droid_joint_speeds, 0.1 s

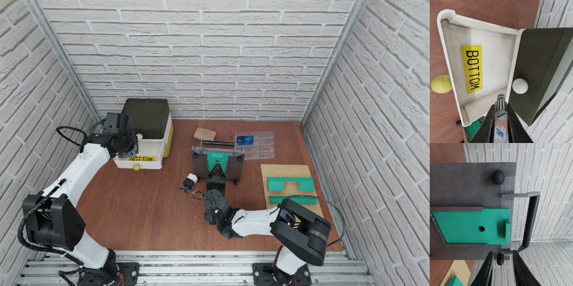R joints 60 90 35 54 66 -89, 313 -77 206, 99 -10 -2, 2 0 100, 25. L joints -7 93 83 -42 -3 -100, 431 264 202, 60 -2 -80, 79 8 60, 18. Camera -124 -56 905, 63 -1 -78, 0 -100 1

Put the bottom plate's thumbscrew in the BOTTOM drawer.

[0.01, 0.02, 0.01, 0.02, 0.06, -0.02, 0.74, 0.30, 0.51, 0.54, -0.42, 0.09, 0.37, 0.97]
